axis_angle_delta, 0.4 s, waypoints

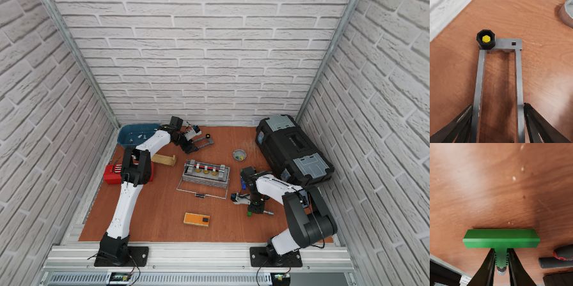R 193 -258 20, -4 -16 -99, 97 -26 0, 19. L 562 62 29, 29 -54 -79, -87 -48 1, 64. Camera -123 -59 886, 64 0 -77, 0 -100 1

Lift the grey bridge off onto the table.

right position: 0.0 0.0 0.0; gripper: 4.2
left position: 0.1 -0.1 0.2; rotation: 0.69 -0.72 0.04 0.5; gripper: 8.4
